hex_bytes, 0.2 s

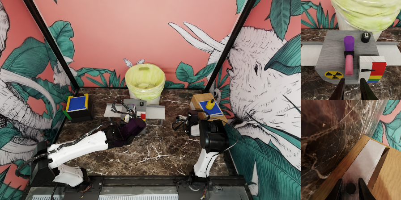R 347 858 558, 40 49 77, -10 -82 57, 26. L -81 660 406, 4 50 86, 100 0 -4, 26. Camera 904, 2 77 63, 100 -3 0

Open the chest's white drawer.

7FE808801800800800FFF8137D78D380E7FE803BCA
